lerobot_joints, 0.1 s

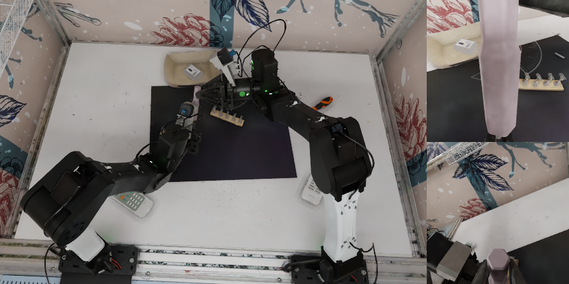R joints 24 128 91 17 -70 7, 425 62 187, -9 99 -11, 90 3 -44, 19. L joints -37 99 36 36 -17 -8, 380 83 89, 86 -28 -43, -31 -95 0, 5. Camera -41 17 891, 42 0 -91, 5 -100 2
{"right_j1.pos": 24.4, "right_j2.pos": 127.8, "right_j3.pos": 91.0, "right_j4.pos": 17.3, "right_j5.pos": -69.6, "right_j6.pos": 7.4, "right_grip.pos": 21, "left_j1.pos": -36.8, "left_j2.pos": 99.0, "left_j3.pos": 36.4, "left_j4.pos": 35.8, "left_j5.pos": -16.5, "left_j6.pos": -8.4, "left_grip.pos": 5}

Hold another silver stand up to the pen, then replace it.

{"right_j1.pos": 24.4, "right_j2.pos": 127.8, "right_j3.pos": 91.0, "right_j4.pos": 17.3, "right_j5.pos": -69.6, "right_j6.pos": 7.4, "right_grip.pos": 7, "left_j1.pos": -36.9, "left_j2.pos": 98.6, "left_j3.pos": 36.1, "left_j4.pos": 36.2, "left_j5.pos": -16.6, "left_j6.pos": -8.1, "left_grip.pos": 2}
